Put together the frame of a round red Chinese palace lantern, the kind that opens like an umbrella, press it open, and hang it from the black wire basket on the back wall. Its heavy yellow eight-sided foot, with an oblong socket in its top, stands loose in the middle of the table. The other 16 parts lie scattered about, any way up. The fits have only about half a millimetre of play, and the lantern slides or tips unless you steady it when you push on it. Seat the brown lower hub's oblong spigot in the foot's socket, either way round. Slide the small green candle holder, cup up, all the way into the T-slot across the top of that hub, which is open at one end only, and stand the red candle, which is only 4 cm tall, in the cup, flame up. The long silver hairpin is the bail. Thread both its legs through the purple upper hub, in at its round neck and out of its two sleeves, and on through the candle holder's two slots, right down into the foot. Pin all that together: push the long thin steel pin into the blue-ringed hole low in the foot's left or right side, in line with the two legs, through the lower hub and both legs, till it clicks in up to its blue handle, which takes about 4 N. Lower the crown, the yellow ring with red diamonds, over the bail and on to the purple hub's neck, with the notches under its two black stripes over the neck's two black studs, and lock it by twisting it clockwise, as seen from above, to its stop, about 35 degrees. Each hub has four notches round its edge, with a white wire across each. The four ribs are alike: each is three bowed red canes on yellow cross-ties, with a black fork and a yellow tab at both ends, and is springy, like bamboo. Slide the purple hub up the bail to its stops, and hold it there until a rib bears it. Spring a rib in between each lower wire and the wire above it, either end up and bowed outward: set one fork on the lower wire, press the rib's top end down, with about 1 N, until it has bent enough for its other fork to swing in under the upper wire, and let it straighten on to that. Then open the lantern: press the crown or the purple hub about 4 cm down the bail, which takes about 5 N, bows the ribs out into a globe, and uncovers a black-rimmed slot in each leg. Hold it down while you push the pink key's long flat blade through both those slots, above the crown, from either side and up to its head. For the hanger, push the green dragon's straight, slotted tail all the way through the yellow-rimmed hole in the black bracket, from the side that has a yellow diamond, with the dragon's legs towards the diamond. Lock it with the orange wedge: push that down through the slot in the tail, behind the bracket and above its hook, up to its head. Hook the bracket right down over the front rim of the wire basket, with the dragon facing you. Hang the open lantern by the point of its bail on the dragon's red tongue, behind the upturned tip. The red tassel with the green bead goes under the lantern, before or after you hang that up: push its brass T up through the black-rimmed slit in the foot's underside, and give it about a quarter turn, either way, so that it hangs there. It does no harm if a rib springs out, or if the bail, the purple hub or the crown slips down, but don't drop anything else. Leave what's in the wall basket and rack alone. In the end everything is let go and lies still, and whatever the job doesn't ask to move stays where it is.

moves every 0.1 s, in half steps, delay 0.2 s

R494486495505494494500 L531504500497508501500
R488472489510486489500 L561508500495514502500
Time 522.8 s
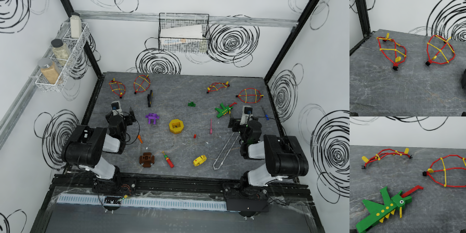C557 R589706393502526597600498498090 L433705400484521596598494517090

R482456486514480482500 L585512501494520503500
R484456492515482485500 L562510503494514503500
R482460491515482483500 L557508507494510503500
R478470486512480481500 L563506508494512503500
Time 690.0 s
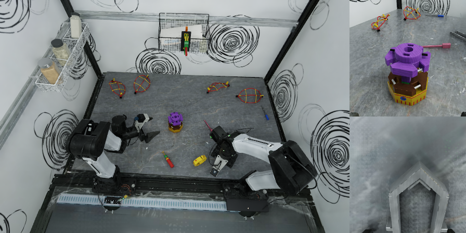C557 R564734340508600505419503559063 L479708377587519545546501411089

R489502503499500506500
R490502502
R493500501
R495500502
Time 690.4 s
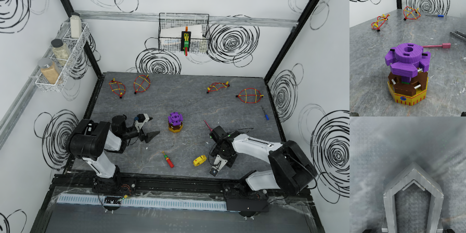C557 R563735340506600505419502559063 L479708377587519545546501411089

hold
hold
R496500503501500503460
R496500503501500503460
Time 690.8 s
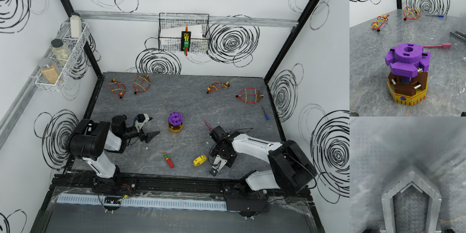C557 R563735340506600505419502559063 L479708377587519545546501411089

R496500503501500503460
R499500502502500501466
R499500502502500501466
R499500502502500501466
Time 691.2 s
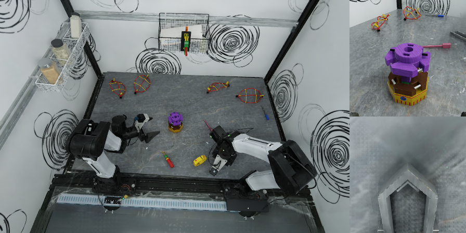C557 R563735340505600505419501559035 L479708377587519545546501411089

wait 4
R500486500
R500472500
R497450510502510510490
R498432517504520518490
R495424527507528526490
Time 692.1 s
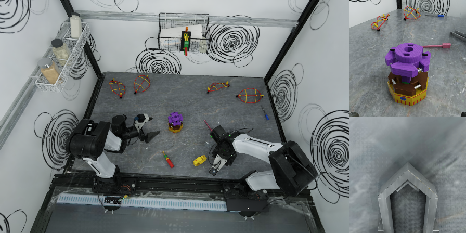C557 R562733340502600505420498560035 L479708377587519545546501411089

R492426525505530530490
R486432522501532532490
R481434524500534534490
R475430526504534536490
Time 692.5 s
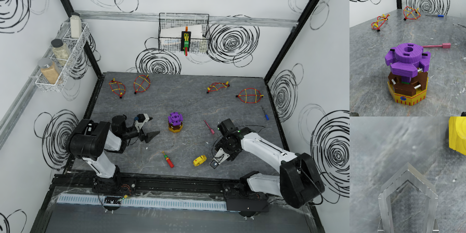C557 R561723345487599511431483571035 L479708377587519545546501411089

R472428528505536539490
R468426531505536539490
R466426534507538539490
R464424535506538541490
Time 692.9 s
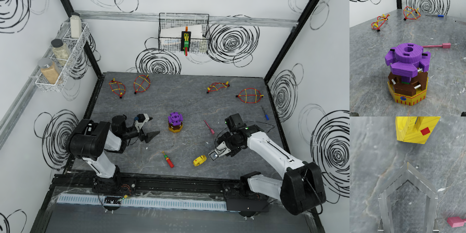C557 R558715349472594517449470580035 L479708377587519545546501411089

R461422541507540542490
R456418545509540543490
R453414548511540544490
R452412549513540545490
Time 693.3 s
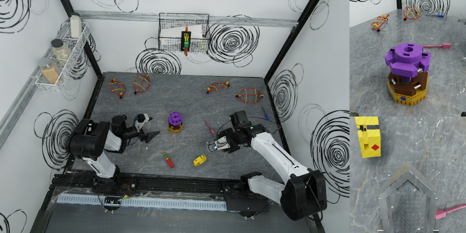C557 R553708353459588524470462588035 L479708377587519545546501411089

R452408554513540545490
R449406555515540544490
R448402557517542545490
R447398558518542548490
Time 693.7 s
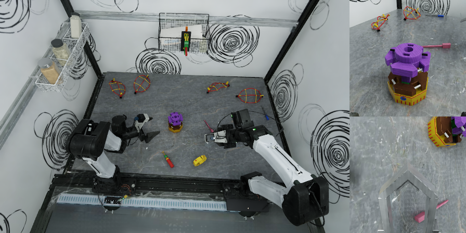C557 R548700358450579535495457590035 L479708377587519545546501411089

R453398561518544548490
R455400565517546545490
R457398566517548545490
R457396566519550546490
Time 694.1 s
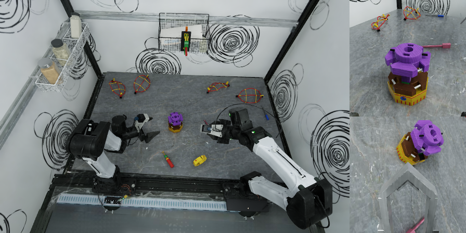C557 R540691363442567546518455588035 L479708377587519545546501411089

R459392566521552547490
R460388569522552550490
R461386572522554550490
R460382574521554551490
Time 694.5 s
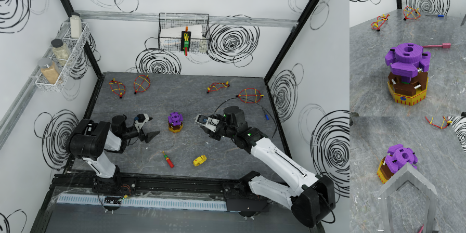C557 R533684368441556558541458581035 L479708377587519545546501411089

R458372573524554553490
R456366572525554556490
R457364570527556557490
R456364567526556559490
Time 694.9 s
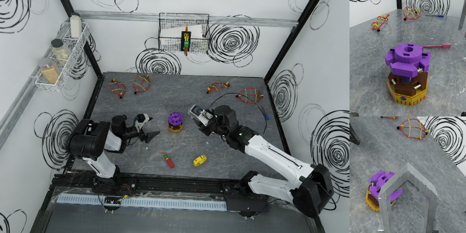C557 R524677374445545570561464570035 L479708377587519545546501411089

R460364565526556559490
R459364562525556560490
R460364560524556562490
R456364558524556562490
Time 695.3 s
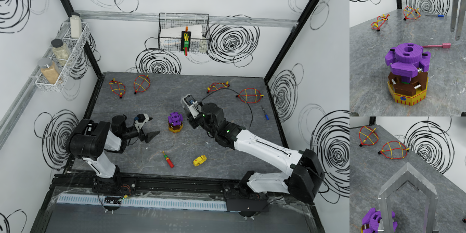C557 R515667381454532582579473555035 L479708377587519545546501411089

R458368555522556561490
R468396544521550556490
R483424532518542548490
R502446522516534538490
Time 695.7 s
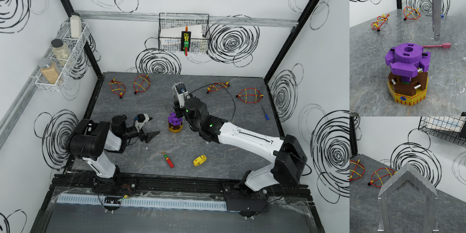C557 R504657389466519592592487537035 L479708377587519545546501411089

R511456514514526530490
R511454510513520527490
R509458505512514524490
R505468503511512522490
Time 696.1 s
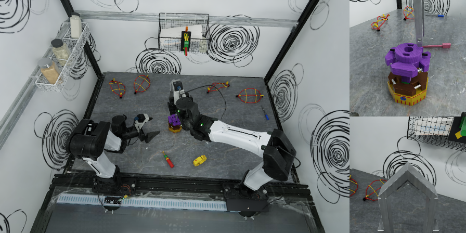C557 R503657391473515595596493528035 L479708377587519545546501411089

R505480503511512517490
R505490503508512515490
R505492503507510513490
R504486500507510513490
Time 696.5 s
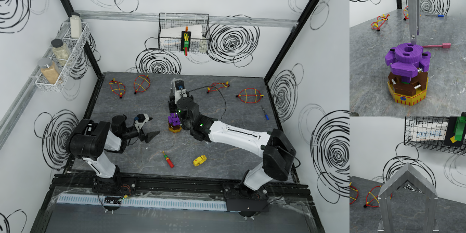C557 R503657391474513596596496527035 L479708377587519545546501411089

R504478500509510514490
R504476500509510514490
R504476500507510513490
R504478500507510513490
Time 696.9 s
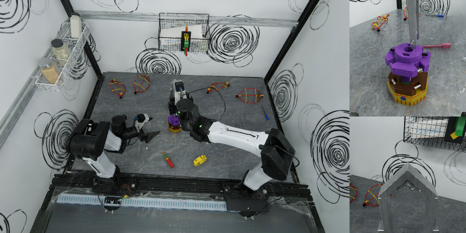C557 R503658391474512596596496526035 L479708377587519545546501411089

R504480500506508510490
R504484502504506509490
R504488502503504506490
R502492501
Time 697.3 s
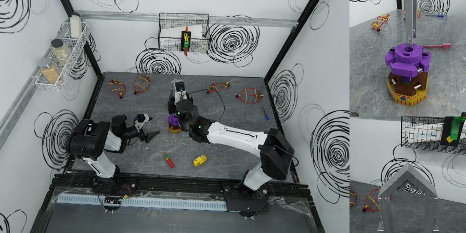C557 R504656391477509597597499523035 L479708377587519545546501411089

R499496502
hold
hold
hold
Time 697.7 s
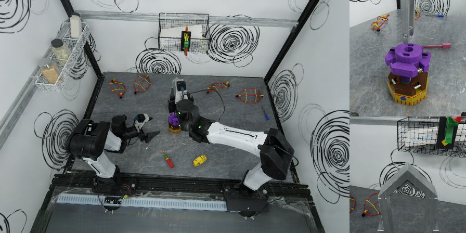C557 R504655392478507597598501522035 L479708377587519545546501411089

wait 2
R497502501500496500490
R496506503502494501490
R498512504
R503520504503498499490
R504526502
R504528502498500495490
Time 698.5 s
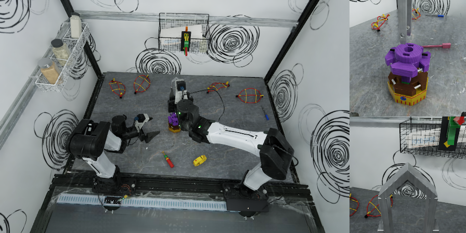C557 R503655391477506597597503523035 L479708377587519545546501411089

R504526502497500494490
R505522503498500495490
R505522503498500495490
R506520501498500495490
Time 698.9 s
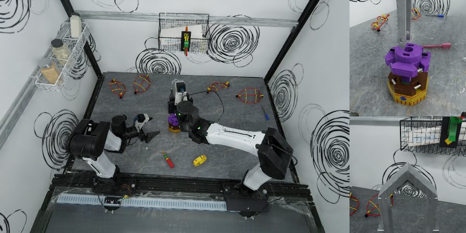C557 R503656392477506597597503523035 L479708377587519545546501411089

R504518500498500495490
R506516501
R504514502
R502508501
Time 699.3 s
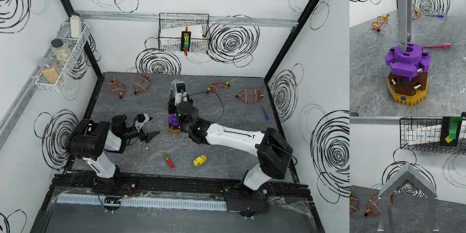C557 R503658391477507597597502523035 L479708377587519545546501411089

hold
hold
hold
hold
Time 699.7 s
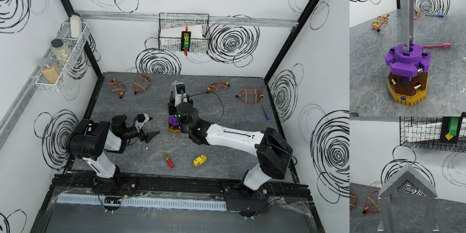C557 R504659391477507597597501523035 L479708377587519545546501411089

hold
R502504501
R502506501
R502508501
R500506500502500501490
R499508502
R499510502
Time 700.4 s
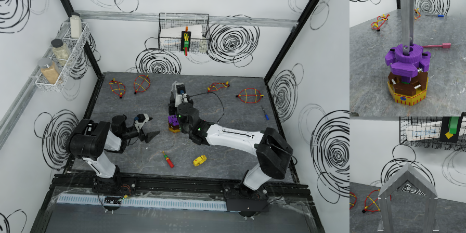C557 R504660392477507597597501523035 L479708377587519545546501411089

R497512501503500504490
R500514500
R500518500
R498520499
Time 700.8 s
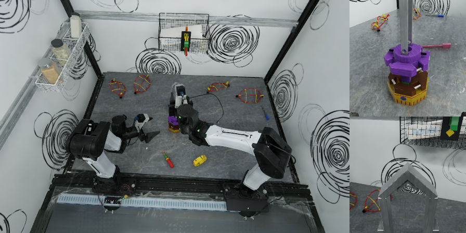C557 R504662392476506597597501524035 L479708377587519545546501411089

R497522501
R497526501
R498534499
R500538500
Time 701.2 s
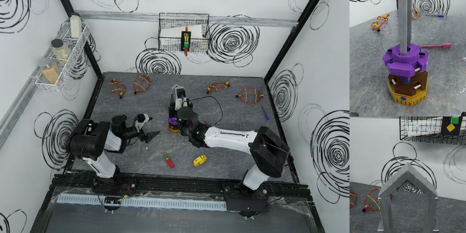C557 R504665392476505597597502524035 L479708377587519545546501411089

R498536499
R498530499496500498490
R498516499
R500510500
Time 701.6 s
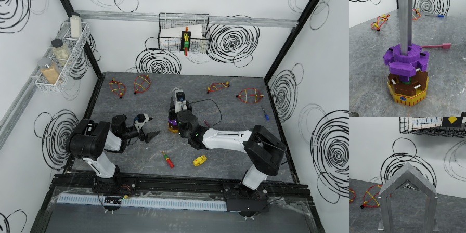C557 R504671392476506597597500524035 L479708377587519545546501411089

R500514500
R500514500498500499490
R500514500
R500514500
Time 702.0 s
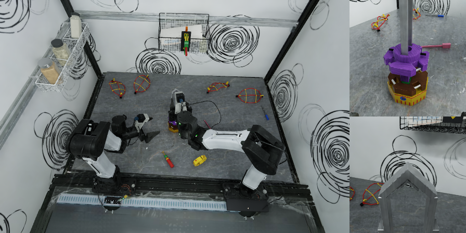C557 R504672392476506597597500524035 L479708377587519545546501411089

R500512500
R500510500
R500506500
R500504500
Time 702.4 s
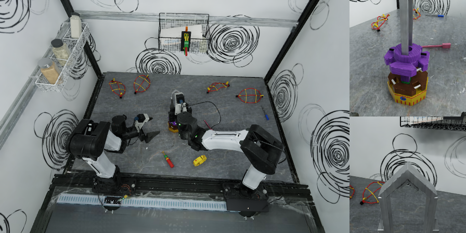C557 R504674392476506597597500524035 L479708377587519545546501411089

R500504500
R500504500
R500504500
R500504500
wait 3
R497502496
R497502494499500502490
R497502494
R499502497
R499504497
R499506497
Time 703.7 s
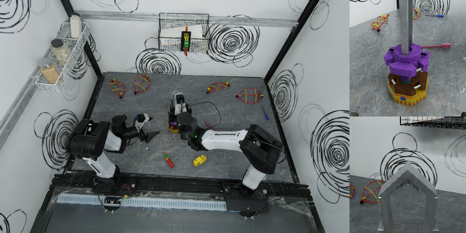C557 R504674392476507597597500524035 L479708377587519545546501411089

R499506497
R499506497
R499506497
R499508497
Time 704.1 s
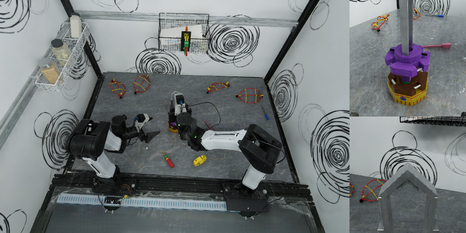C557 R504676392476507597597500524035 L479708377587519545546501411089

R501510498
R501512498
R501506498
hold
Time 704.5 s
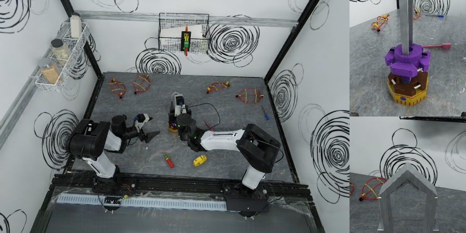C557 R504678392476507597597500524035 L479708377587519545546501411089

R499496497
R499496497
R499496497
R501496498
R499496497
hold
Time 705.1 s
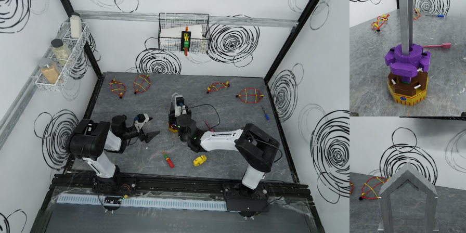C557 R504679392476507597597501524035 L479708377587519545546501411089

hold
hold
hold
hold
